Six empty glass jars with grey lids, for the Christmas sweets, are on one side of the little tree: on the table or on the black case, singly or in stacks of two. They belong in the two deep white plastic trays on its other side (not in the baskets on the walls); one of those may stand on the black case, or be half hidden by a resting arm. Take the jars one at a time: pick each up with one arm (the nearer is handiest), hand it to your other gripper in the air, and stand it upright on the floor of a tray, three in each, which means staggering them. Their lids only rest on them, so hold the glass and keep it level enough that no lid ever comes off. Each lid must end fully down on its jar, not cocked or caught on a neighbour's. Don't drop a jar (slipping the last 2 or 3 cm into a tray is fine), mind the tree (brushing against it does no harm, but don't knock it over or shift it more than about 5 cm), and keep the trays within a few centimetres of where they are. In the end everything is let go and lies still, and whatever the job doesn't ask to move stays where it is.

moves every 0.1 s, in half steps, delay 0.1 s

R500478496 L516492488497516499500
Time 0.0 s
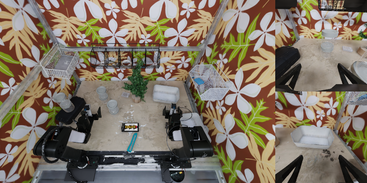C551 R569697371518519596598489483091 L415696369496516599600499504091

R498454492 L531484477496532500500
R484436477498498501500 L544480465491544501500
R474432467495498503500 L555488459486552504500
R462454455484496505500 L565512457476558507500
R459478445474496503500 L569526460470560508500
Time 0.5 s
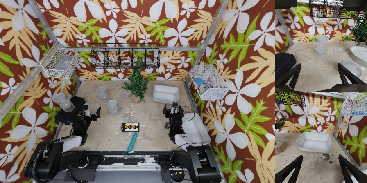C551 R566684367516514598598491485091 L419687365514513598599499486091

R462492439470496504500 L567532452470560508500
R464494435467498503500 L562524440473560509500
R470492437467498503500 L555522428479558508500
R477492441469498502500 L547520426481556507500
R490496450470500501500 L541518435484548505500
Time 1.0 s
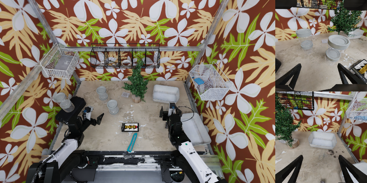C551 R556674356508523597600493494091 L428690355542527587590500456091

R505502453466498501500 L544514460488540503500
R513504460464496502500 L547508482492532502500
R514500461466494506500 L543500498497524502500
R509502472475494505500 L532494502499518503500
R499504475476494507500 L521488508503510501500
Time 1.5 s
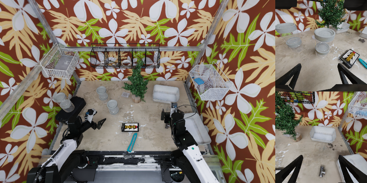C551 R557671349506539592600494496091 L434693350557534575580498440091

R496502477478494506500 L517486513504506500500
R500492479479496508500 L517482518507506500500
R503488482481500507500 L516480523507504500500
R503490482481500507500 L513476527509500499500
R502492483482500506500 L511474526509500499500
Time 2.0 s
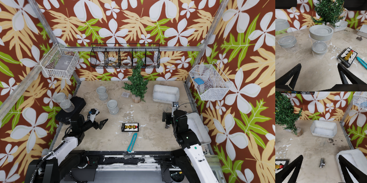C551 R557671346503551586600496499091 L437696351560536572578496437091

R501494486489500504500 L505474520509498499500
R498496489493500504500 L501474518509498499500
R499494494 L503476512509500499500
R498490497 L503478512506500499500
R499486498 L503480510506500499500
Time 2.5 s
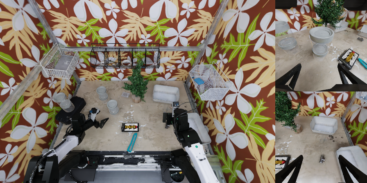C551 R557672344503557582600497499091 L438695353559535572578497437091

R500484500 L503480510
R500484500 L503480510
R500484500 L503480510
R500482500 L503480510
R500482500 L502482508
R500482500 L501488506
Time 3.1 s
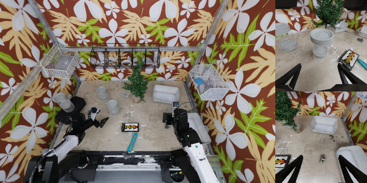C551 R557672344502557582600497499091 L438693353559534573578498437091

R500482500 L499494503
R500484500
R500486500
R500494500
R500496500
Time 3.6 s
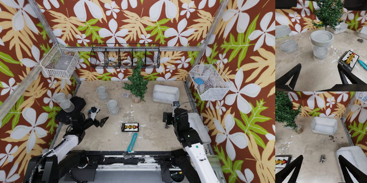C551 R557671344502556583600498499091 L438692354559533573578499437091

R500496500
R500496500
R500496500
R500496500
R500496500
R500496500
R500496500
R500496500
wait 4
L515508510
L528514521
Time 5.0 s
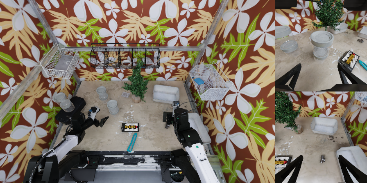C551 R557670344502556583600498499091 L438692354560533573578499437091

L543522538
L544520551
L528508544507494500500
L520494546512492500500
L517492545512492500500
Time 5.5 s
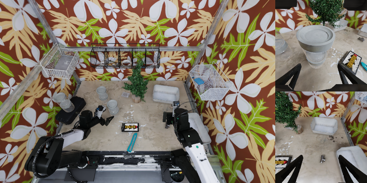C551 R557670344502556583600498499091 L447699359562537570576496435091

L521500543509494499500
L518506536504494500500
L513506527504494500500
L511502523504496500500
L509504520
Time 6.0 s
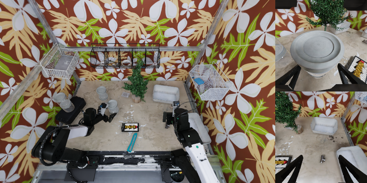C551 R557670344502556583600498499091 L451699366561534572577498436091

L508506518
L509508516
L511510515
L509510511
L505508509
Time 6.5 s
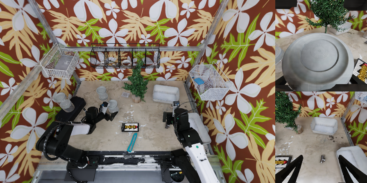C551 R557670344502556583600498499091 L453700369561534572577498436091

L500504504
L499504503
L499506503
L499506503
L501506502
L500506500
L500508500
L500508500
L500508500
L500508500
L500508500
L500508500
L500506500
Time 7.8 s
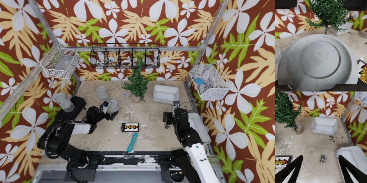C551 R557670344502556583600498499091 L453700370560533573577499437091

L500506500
L499506498500498500469
L499506498500498500469
L499506498500498500484
L499506498498500501487
L499506498498500501487
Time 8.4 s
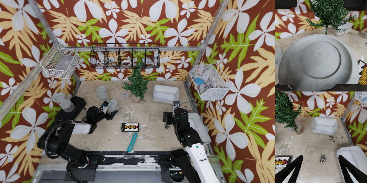C551 R557670344502556583600498499091 L453700370560533573578499437074

L501506497498500501487
R487502494501484502500 L501492497
R477502488503468501500 L501478497
R466506485504454500500 L507466491498504501490
R455516482502446499500 L513454486500508500490
R446526483499438498500 L525466471500518500490
R442526483499436498500 L538484457498526501490
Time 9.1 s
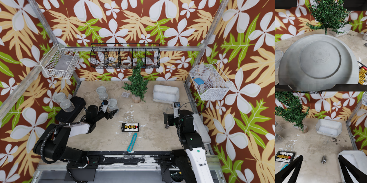C551 R555668342488553584599500515091 L454695369561533573577499436074

R441524482502434499500 L548502447497534502490
R438528478502432499500 L550504443498538504490
R441532479501432502500 L550500443499538503490
R441534479499432503500 L551494440504538502490
R443534478500432504500 L552490442504540502490
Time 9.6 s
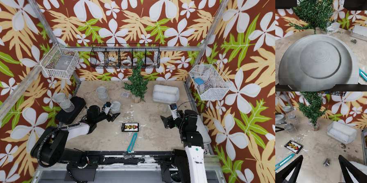C551 R549670340462551577589498546091 L462695362572535560565497424074

R445530477500432504500 L549490441504540502490
R447526473501434506500 L547492442503540501490
R448518470501434506500 L550490443504540500490
R448504466505434509500 L550488443504540500490
R449492465508436509500 L550488443504540500490
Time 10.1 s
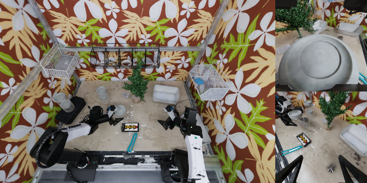C551 R542675339437552558567500574091 L471695353583535543546497411074

R451490459506436510500 L547492442503540501490
R451490457504438511500 L547496442503540501490
R451490452502438511500 L546500440501540502490
R451490448500438512500 L546502440499540503490
R448486442500438512500 L544506440499540503490
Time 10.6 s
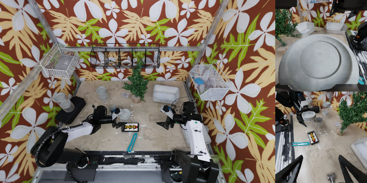C551 R537675337420550533538499593091 L481692344591535524526499403074

R448484442498438513500 L544506440498540501490
R438498450495448512500 L545510446498534501490
R431510462494458510500 L544512453498530501490
R445510470492474510500 L531508466498522501490
R454518485490488506500 L525508479498514501490
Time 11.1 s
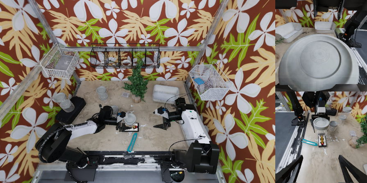C551 R527675332413549507505495600091 L490693335593535506507499400074

R464524493487496505500 L520508486500510500490
R462530494484498505500 L523510489500508500490
R467526496486500504500 L521508492
R478520494488500503500 L515500498
R482520492487500501500 L513496502
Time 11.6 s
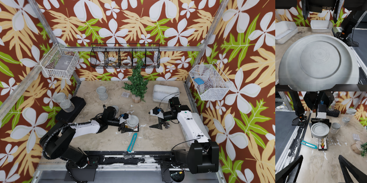C551 R521677333412548504502494600091 L494695333593537500501497400074

R482522490486500499500 L514498504
R480528486486498499500 L514502501
R482530485485498497500 L516504500
R483530487486500496500 L515502503
R486528487486500496500 L514500504
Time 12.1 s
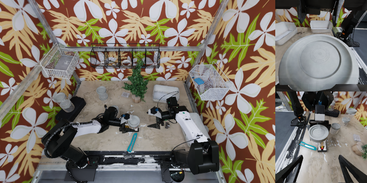C551 R518679334412548504502495600091 L496696333593536500501498400074

R489526485487500498500 L509498504
R493520483487498498500 L505498501
R496520481487498498500 L504498500
R495518480487498498500 L504498500
R495518480486498499500 L504498500
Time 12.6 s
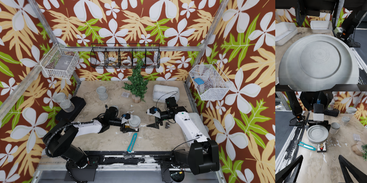C551 R517680335413548505503495600091 L497696333593536501501498400074

R495518480486496499500 L504498500
R496518477487496498500 L504498500
R496518477487496498500 L504498500
R496518477487496498500
R496518477487496498500
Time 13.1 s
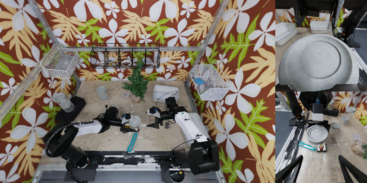C551 R517680335413549505503495600091 L497696333593536501501499400074

R496518477487496498500
R496518481488496500500
R498514485490498499500
R499508491494500501500
R499504494
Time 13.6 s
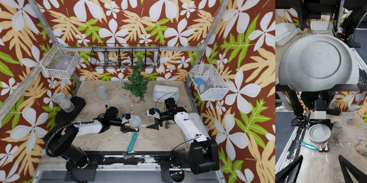C551 R517681333413549502502499600091 L497695333593536501501499400074

R500504496
hold
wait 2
R485504497
R468510498
R451514499
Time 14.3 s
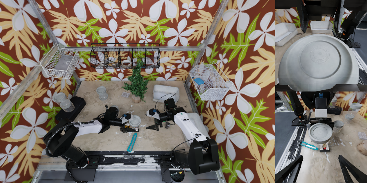C551 R516683332413549501501501600091 L497695333593536501501499400074

R444512507
R460504514504504500500
R464502521507508500500
R466502522507508500500
R468506516505506501500
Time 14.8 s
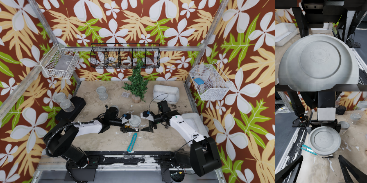C551 R507686330413549498499503600091 L497695333593536501501499400074

R471502517505506501500
R474502520505506501500
R478504518504506500500
R481504516
R483506515
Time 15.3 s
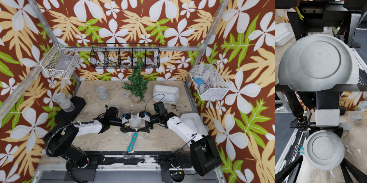C551 R502687331413549499500502600091 L497695333593536501501499400074

R480506514
R480506514
R486504513
R492500514
R495498512
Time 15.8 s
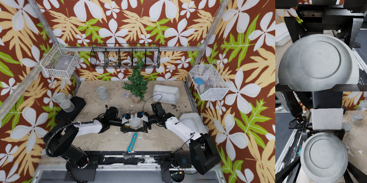C551 R499689331413550500501502600091 L497695333593536501501499400074

R495498512
R496498509
R496500509
R496500509
R496498509
R496500509
R496500509
R496500509
R496500509
R496500509
R497500506
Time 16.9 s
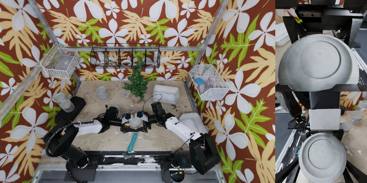C551 R499689332413550501502502600091 L497695333593536501501499400074

R499498505
hold
hold
hold
R498500501500500500469
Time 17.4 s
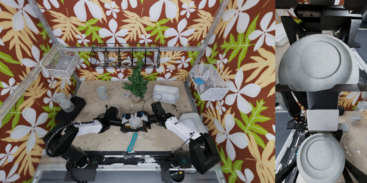C551 R498689332413550501502501600091 L497695333593536501501499400074

R500500500500500500469
R501500502500500500483 L498502501
R500498500500498500484
R500498500500498500484 L498500501500500500518
R500498500500498500484 L498500501500500500518
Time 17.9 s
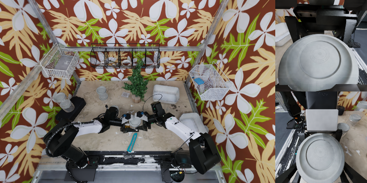C551 R498689332413550502502501600076 L497696333593536500501499400076

L498500501500500500513
R500494500
R519488501 L477506500
R536484502 L456508500
R554480513502508503490 L433510500498496501500
